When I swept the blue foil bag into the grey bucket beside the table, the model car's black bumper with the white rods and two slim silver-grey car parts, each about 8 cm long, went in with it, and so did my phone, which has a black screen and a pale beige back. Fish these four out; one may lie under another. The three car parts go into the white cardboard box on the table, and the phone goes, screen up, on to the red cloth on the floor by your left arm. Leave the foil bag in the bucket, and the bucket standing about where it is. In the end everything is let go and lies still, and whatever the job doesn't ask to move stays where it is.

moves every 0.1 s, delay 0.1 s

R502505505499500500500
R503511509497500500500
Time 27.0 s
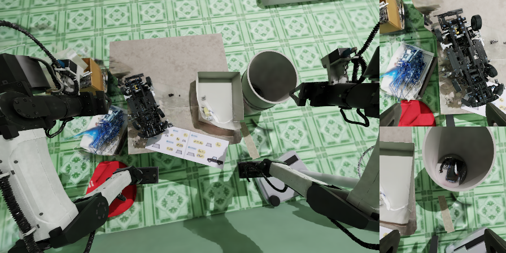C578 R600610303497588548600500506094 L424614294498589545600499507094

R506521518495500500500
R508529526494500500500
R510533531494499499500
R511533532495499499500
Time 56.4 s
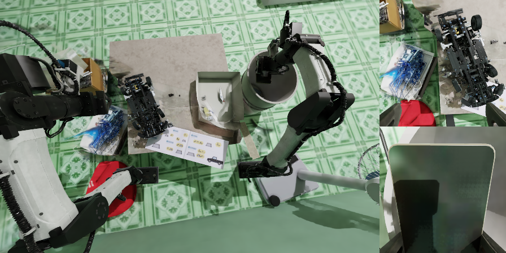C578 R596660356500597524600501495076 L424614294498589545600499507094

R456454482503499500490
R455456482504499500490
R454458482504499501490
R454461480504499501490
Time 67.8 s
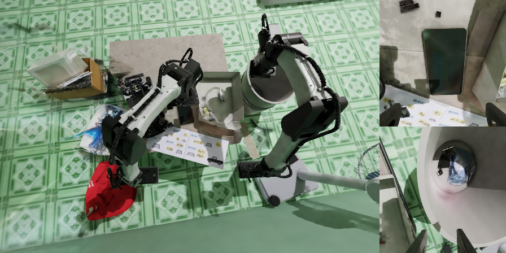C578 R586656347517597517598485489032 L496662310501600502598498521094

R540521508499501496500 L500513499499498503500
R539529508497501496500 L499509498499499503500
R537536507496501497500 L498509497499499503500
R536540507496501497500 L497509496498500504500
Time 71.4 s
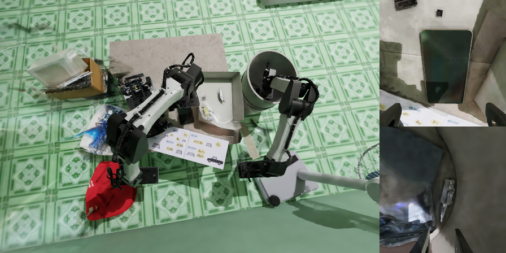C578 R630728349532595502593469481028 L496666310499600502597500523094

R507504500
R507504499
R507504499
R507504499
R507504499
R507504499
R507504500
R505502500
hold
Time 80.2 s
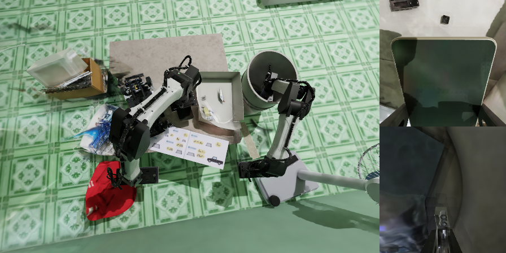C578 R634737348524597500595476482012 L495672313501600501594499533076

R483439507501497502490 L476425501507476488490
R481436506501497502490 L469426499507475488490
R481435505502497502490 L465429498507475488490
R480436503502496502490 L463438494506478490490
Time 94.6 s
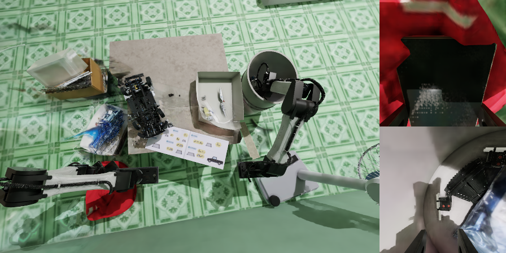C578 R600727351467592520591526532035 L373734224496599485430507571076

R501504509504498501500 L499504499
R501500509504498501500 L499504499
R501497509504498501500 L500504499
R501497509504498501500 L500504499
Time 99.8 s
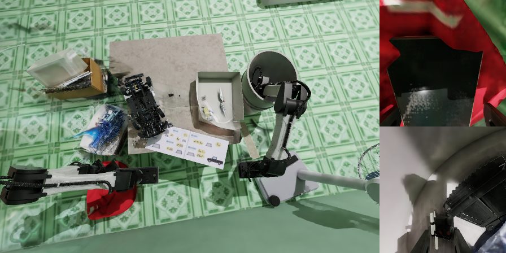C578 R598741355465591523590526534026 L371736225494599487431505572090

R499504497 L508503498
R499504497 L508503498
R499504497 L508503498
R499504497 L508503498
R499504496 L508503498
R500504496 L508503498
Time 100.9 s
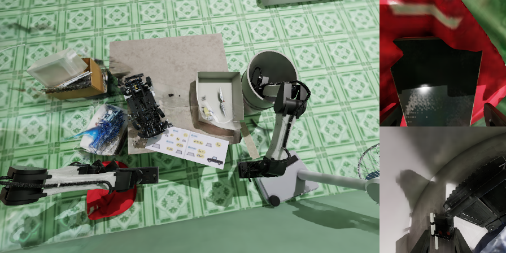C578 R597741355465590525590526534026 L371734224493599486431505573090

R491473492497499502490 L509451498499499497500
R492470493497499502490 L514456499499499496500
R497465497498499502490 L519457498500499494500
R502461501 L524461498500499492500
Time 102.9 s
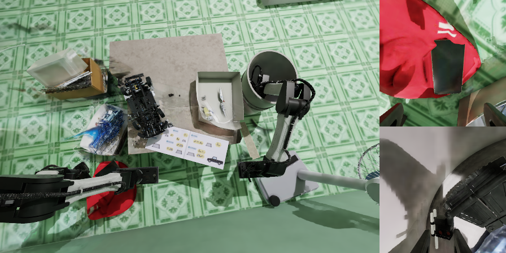C578 R594734353464591521590527535026 L371703222494599484432508573090

R507468504 L504489501
R507469503 L504489501
R507469503 L503489501
R507468504 L503491501
R507468504 L503494501
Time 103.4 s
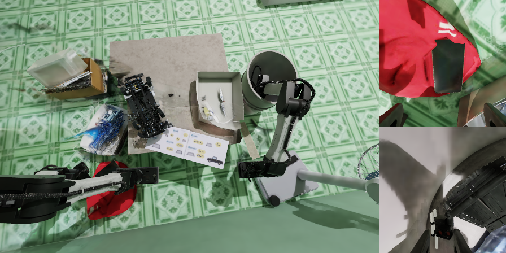C578 R594735353464591521590528535026 L372702222494599484432508573090

R507468504 L504494501
R507468504 L503494501
R507468504 L503494501
R507468504 L503494501
R507468504 L503494501
R505471506 L503494501
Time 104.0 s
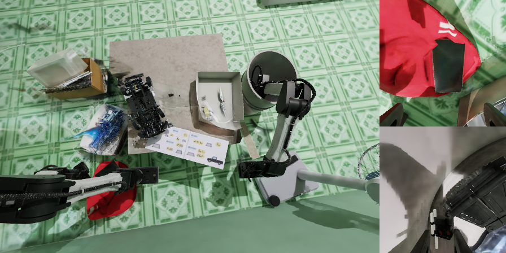C578 R594733352464591521590528535026 L372702222495599484432508573090

R505478505 L503494501
R504488502 L503494501
R503495499 L502495501
R503496499 L502497501
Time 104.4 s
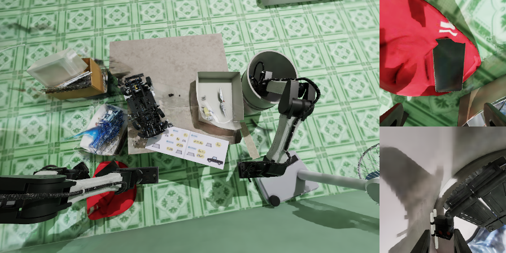C578 R594728354464591522590527535026 L372701222495599484432508573090

R503496500 L502499501
R503496500
R503496501
R503496501
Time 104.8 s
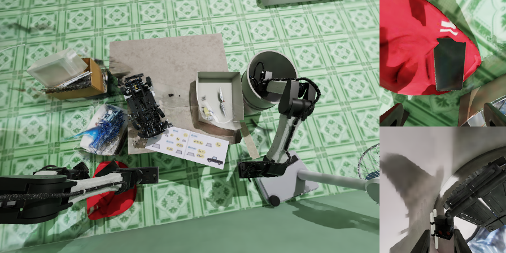C578 R595728354464591521590528535026 L372701222495599484432508573090

R502496501
R502496501
R502496501
R502496501
R502496501
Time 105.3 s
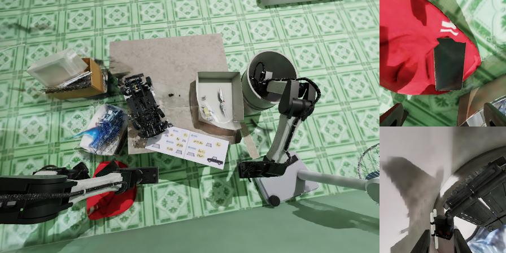C578 R595728354464591521590528534026 L372701222495599484431508572090

R502496501
R501496501
R500497501
R500498501
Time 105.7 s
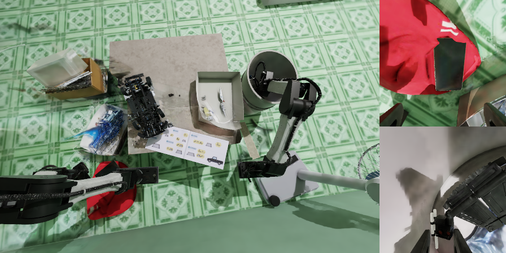C578 R595727354463590522590528534026 L372701222495599484431508572090

hold
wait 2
R505485497
R510469495500499499490
R514447496502498498490
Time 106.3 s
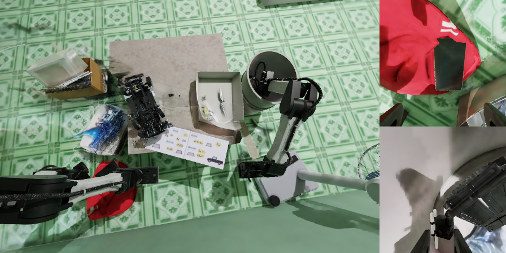C578 R596725353463590521589528535026 L372701222495599484431508572090

R516432499503496498490
R512427499504494498490
R508429496502492498490
R502431494502491497490
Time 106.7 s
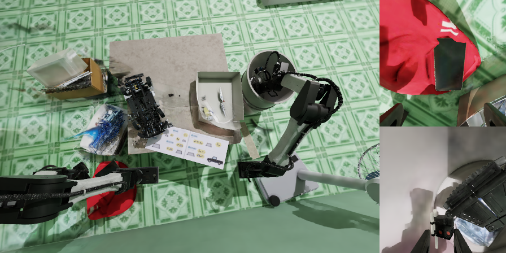C578 R601703354464590526589524539026 L372701222495599484431508572090

R498430494502491497490
R492428490503490496490
R488427488503490496490
R481429484503488495490
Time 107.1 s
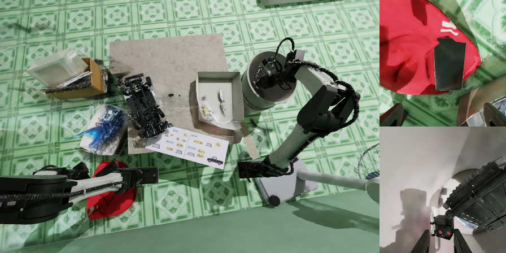C578 R601680352465590527586520547026 L372701222495599484431508572090

R477432481502488495490
R469442477501487495490
R465451476500486494490
R465465475498487495490
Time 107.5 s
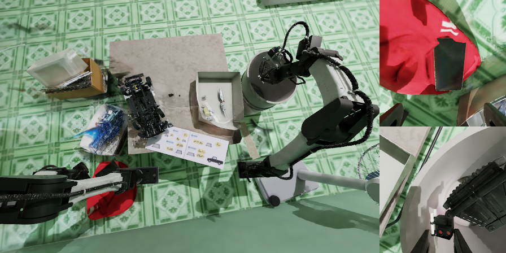C578 R595658346464589528581515557026 L372701222495599484431508572090

R466474477497488495490
R465486477496489495490
R464492478496489495490
R463499478495489495490
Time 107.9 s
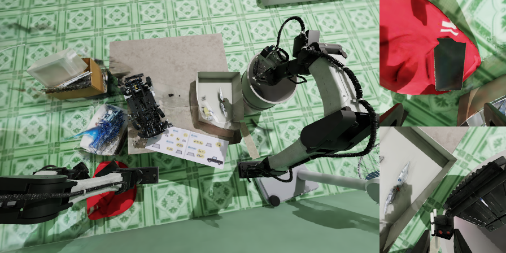C578 R584650339462590522574516566026 L372701222495599484431508572090

R464507476493489495490
R466516475491489496490
R467520474491489496490
R467522475491490496490
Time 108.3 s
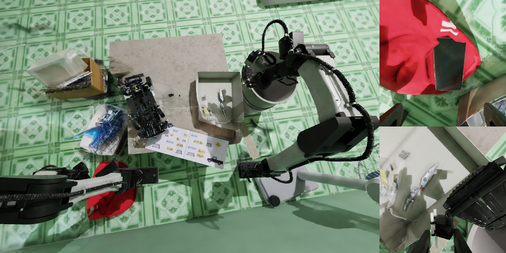C578 R570649331460591511564519574026 L372701222495599485431508572090

R466522476492490497490
R465523481493490497490
R465525484493490498490
R464528493495491499490
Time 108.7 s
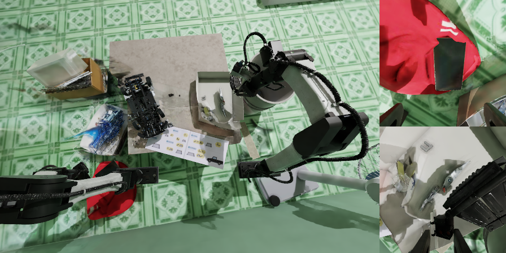C578 R559654323460592499555525580026 L372701222495599485431508572090

R463535499495492500490
R462543508495494501490
R462549513496495502490
R472539513497497502490
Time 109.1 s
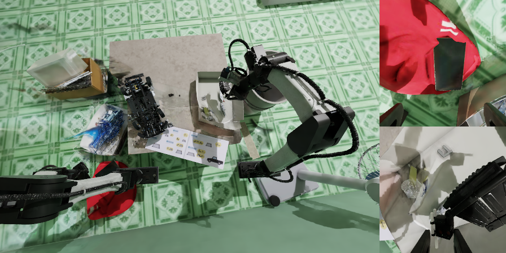C578 R551658320460591493547527584026 L372701222495599485431508572090

R476536514499498502490
R479535514499499502490
R479538513499499502490
R482534509
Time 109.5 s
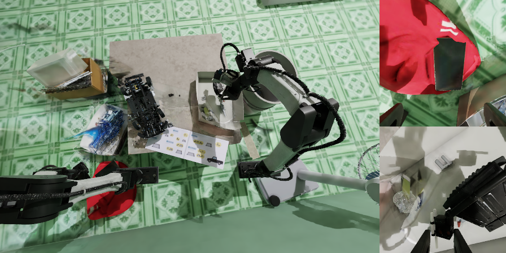C578 R544667323458591492543528586026 L372701222495599485431508572090

R486531506
R489530504
R490533503
R490533502497500500490
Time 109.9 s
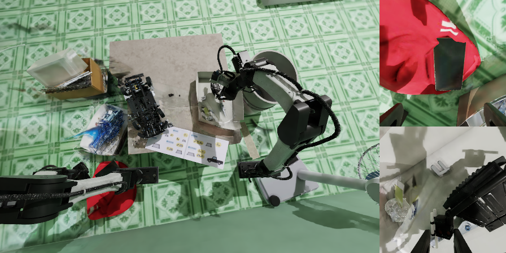C578 R542671325457590492542528586026 L372701222495599485431508572090

R490532501497500500490
R490530501497500500490
R490530501497500500490
R490531501496500500490
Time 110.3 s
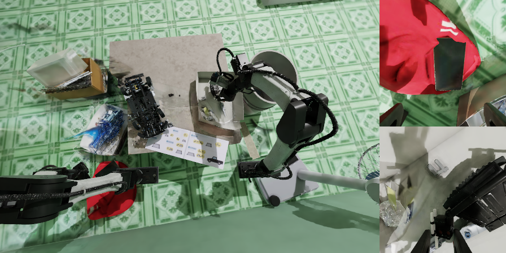C578 R542674325457590492542528586026 L372701222495599485431508572090

R491528500496500499490
R491525499496500499490
R492522498497500499490
R492521498497500499490
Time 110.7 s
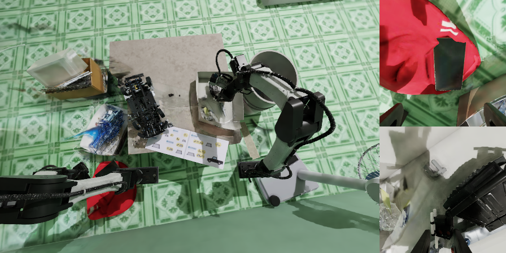C578 R542677326457590492542528586026 L372701222495599485431508572090

R493521498496500499490
R493519499497500499490
R492519499497500499490
R492519500497500499490
R493519499497500499490
R493519499497500499490
R493519499497500499490
R493519499497500499490
R493519499497500499490
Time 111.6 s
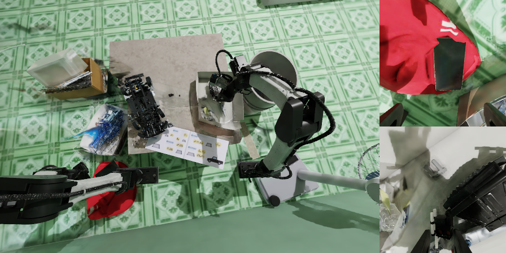C578 R542677325457590492542528586026 L372701222495599485431508572090

R494518499497500499490
R496512499
R499505501
hold
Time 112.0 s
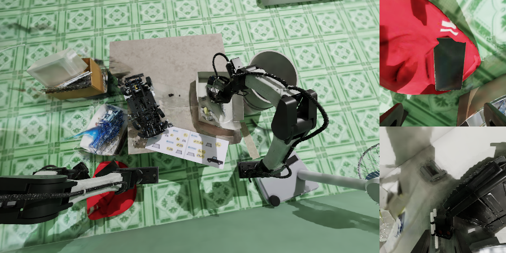C578 R540682325458590489541530586026 L372701222495599485431508572090

hold
R500503501
R500505501
R500505500499501500516
R500505500499501500516
R500505500499500500514
R503506502
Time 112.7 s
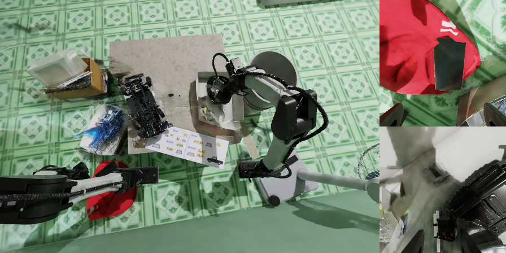C578 R539681324456589489541531586040 L372701222495599485431508572090

R503506502
R504506502
R505497503
R506488503
R509471504
R512454505
